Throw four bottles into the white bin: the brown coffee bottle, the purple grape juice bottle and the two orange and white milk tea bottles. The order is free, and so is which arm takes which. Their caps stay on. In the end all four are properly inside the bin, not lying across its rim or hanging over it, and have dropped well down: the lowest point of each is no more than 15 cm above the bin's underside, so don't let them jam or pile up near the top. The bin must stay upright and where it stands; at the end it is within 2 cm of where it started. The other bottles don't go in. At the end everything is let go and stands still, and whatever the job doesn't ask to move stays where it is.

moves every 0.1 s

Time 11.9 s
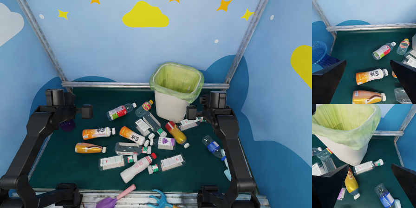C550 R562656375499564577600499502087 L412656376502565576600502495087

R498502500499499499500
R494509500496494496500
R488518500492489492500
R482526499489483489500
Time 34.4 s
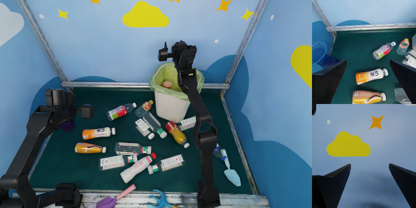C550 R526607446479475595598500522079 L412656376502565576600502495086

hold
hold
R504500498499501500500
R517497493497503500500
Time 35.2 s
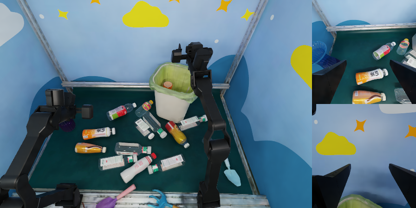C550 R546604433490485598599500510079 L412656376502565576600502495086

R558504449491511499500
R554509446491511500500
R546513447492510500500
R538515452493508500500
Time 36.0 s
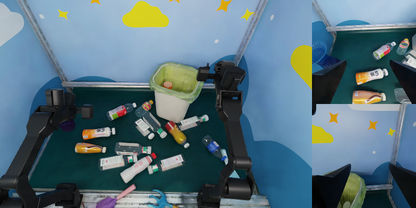C550 R573610403509501600600500491079 L412656376502565576600502495086

hold
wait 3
L501501500499501501500
L500504501498503503500
L500509503496506505500
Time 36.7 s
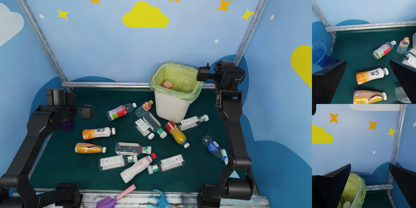C550 R573610403509501600600500491079 L412657377503567575600505492086

L500515504493509508500
L501519505491512510500
L500522505489514511500
L501525505488517512500
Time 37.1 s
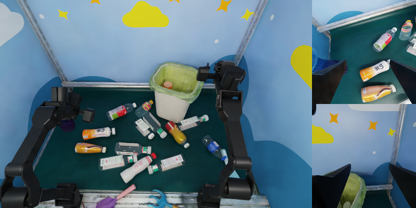C550 R573610403509501600600500491079 L412665379505576565595516474086

L502527504488520512500
L501529503487522512500
L501531503486523511500
L501531502486525510500
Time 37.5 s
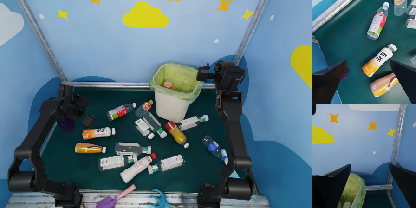C550 R573610403509501600600500491079 L413677380510587548579522443086

L501531500487526509500
L501530499488526507500
L501529498488525505500
L501527497488525503500
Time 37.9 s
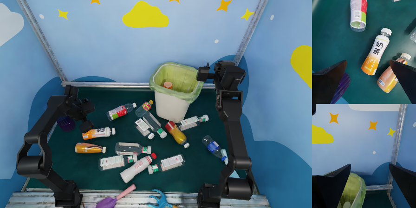C550 R573610403509501600600500491079 L413688379516595528552516416086

L501525496490524502500
L501522496491522500500
L501519497493519500500
L501516497494517499500
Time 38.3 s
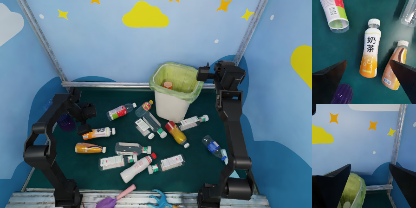C550 R573610403509501600600500491079 L413697378521597511525506403086

L501513497495513499500
L501510497496510498500
L500505498498506499500
hold
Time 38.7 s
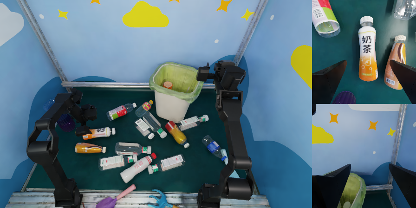C550 R573610403509501600600500491079 L414700377524597504513501401086

hold
hold
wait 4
L500506501
L499521502500499500500
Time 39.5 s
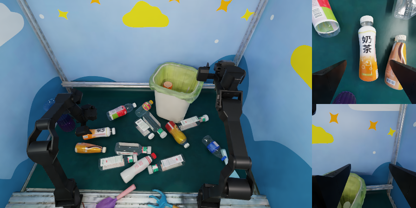C550 R573610403509501600600500491079 L414702377524597504513501401086

L498537501500498500500
L498546499500497500500
L499543496
L499529496500498500500
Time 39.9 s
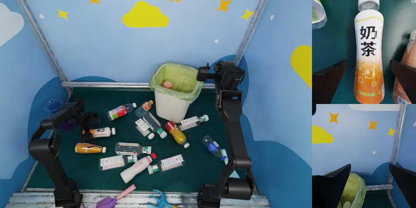C550 R573610403509501600600500491079 L413718376523597505516501401086

L500513497
L499503499
hold
hold
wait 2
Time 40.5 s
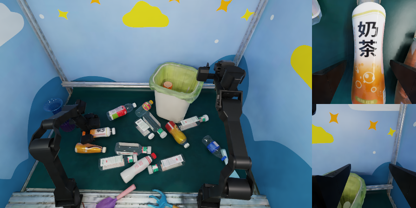C550 R573610403509501600600500491079 L413720376523597505517501401086

L500500500500500500460
L500499500500500500460
L500499500500500500460
L500499500500500500460
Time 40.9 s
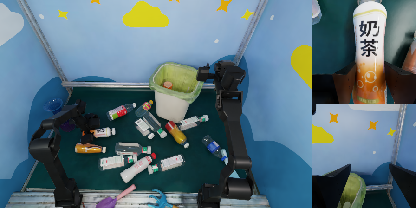C550 R573610403509501600600500491079 L413720376523597505517501401040

L501498501500500500460
L501498500500500500462
L501486501500500500462
L503474501500501500462
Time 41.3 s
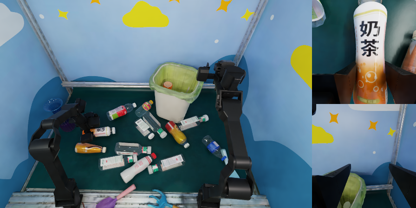C550 R573610403509501600600500491079 L413716377523597505517501401039

L509457507505498500490
L514450510509495501490
L520448516514492501490
L524451517516490500490
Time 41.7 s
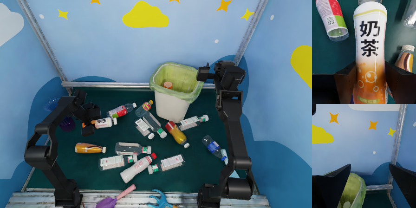C550 R573610403509501600600500491079 L420697381522596520524515404039

L527454519517489497490
L528455521518490495490
L529458522517490493490
L529459522517490492490
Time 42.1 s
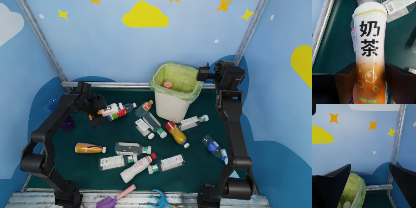C550 R573610403509501600600500491079 L430682388523588542536532413039

L530461522516491490490
L529461522516492489490
L528464522514492488490
L529465521514493487490
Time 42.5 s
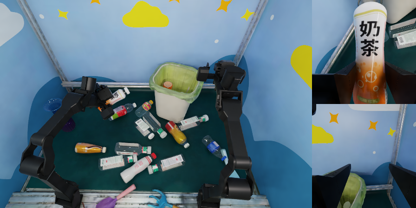C550 R573610403509501600600500491079 L443666398530571564554543428039

L528465521513493485490
L528467521512494485490
L526466520512494484490
L527468519512495483490
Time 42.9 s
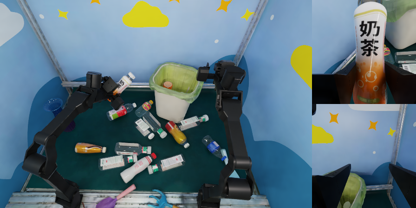C550 R573610403509501600600500491079 L455653406537552577569541440039

L526469519511496482490
L526469519510496482490
L525469519510497482490
L525470519509497482490
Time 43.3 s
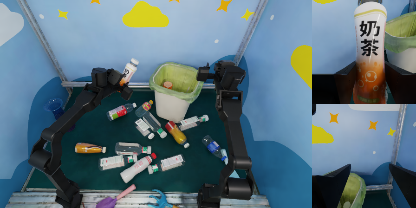C550 R573610403509501600600500491079 L464642412542533585580531448039

L524470519509498481490
L524471518508499481490
L524471517508499481490
L524472517508500481490
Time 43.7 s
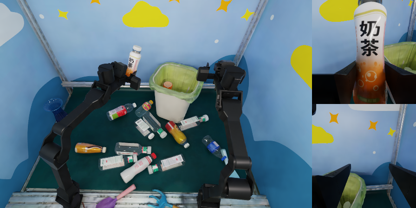C550 R573610403509501600600500491079 L476630421546509588587513453039

L521475515507500483490
L517478513506501485490
L509488507503501492490
L503495502
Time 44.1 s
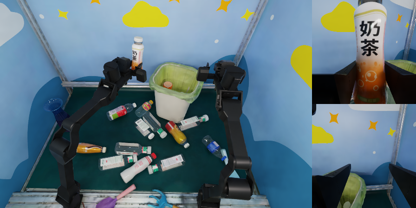C550 R573610403509501600600500491079 L482623425547496588588501453039

hold
hold
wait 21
L510500503502501499490
L536503509505505497490
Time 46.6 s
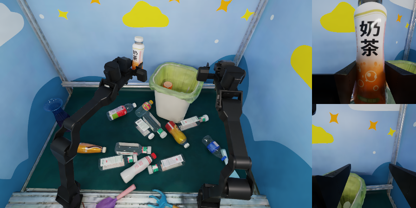C550 R573610403509501600600500491079 L485623426548494588588501452039

L564506512510509495490
L580512508512511493490
L575514500511511493490
L551511496507507495490
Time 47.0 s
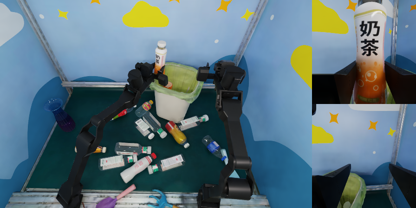C550 R573610403509501600600500491079 L513629427559479578580501440039

L521505498503503498490
L504500500
L499497500
hold
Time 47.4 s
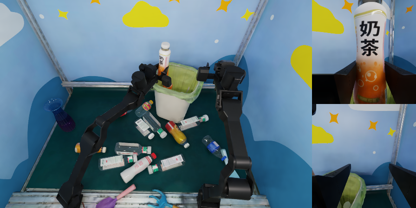C550 R573610403509501600600500491079 L516629427559477577579501439039

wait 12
L500501500500500500539
L500499500501500500539
L500499500500500500537
L500497500500500500515
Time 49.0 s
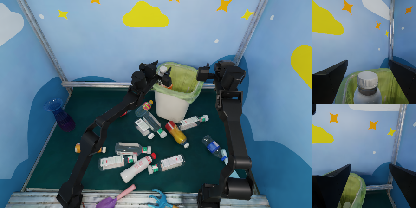C550 R573610403509501600600500491079 L516628427559476577579501439079

L495494494
L491492488500500501500
L487488483499499507500
L485485479497498513500
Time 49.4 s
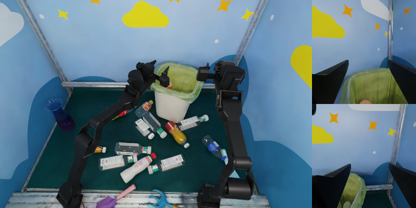C550 R573610403509501600600500491079 L512624422560480578580505440078

L484484477497498516500
L484484477497499515500
L486487480498500514500
L487489483498500512500
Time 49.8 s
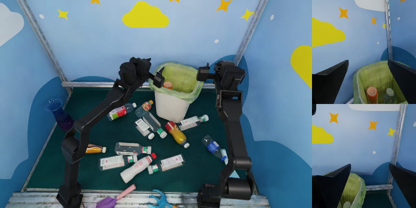C550 R573610403509501600600500491079 L506618414561493579578518440078

L493493490499500507500
L499498496
L500502501
L501502501
L501502501
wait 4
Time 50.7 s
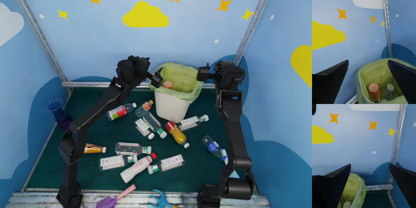C550 R573610403509501600600500491079 L504616412562498579577523440078

hold
L498503501500499501500
L492510504499498504500
L482518508498497510500
L472529513497495516500
